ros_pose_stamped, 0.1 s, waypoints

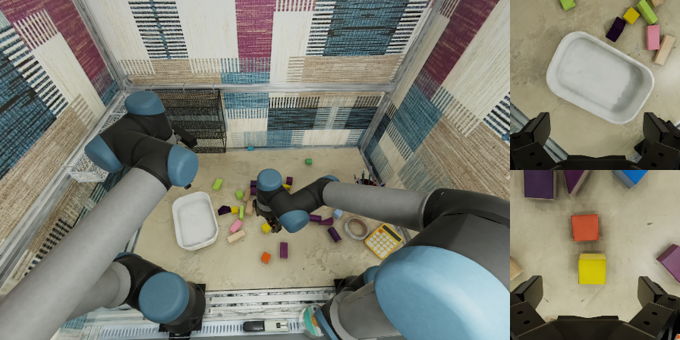R 272 4 72, 0 0 -100, -80 -60 1, 85. L 322 298 307, -1 -1 -100, -68 -74 1, 85. Camera -114 59 877, 63 -2 -77, -3 -100 0
right_pose: {position: {x: 0.2719, y: 0.0043, z: 0.0720}, orientation: {x: 0.895, y: -0.446, z: -0.001, w: 0.003}}
right_gripper: {position: 0.0850}
left_pose: {position: {x: 0.3222, y: 0.2983, z: 0.3074}, orientation: {x: 0.932, y: -0.363, z: -0.001, w: 0.004}}
left_gripper: {position: 0.0849}

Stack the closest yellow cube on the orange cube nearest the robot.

right_pose: {position: {x: 0.2706, y: 0.0033, z: 0.0590}, orientation: {x: 0.895, y: -0.446, z: -0.001, w: 0.004}}
right_gripper: {position: 0.0450}
left_pose: {position: {x: 0.3221, y: 0.2983, z: 0.3072}, orientation: {x: 0.932, y: -0.363, z: -0.001, w: 0.004}}
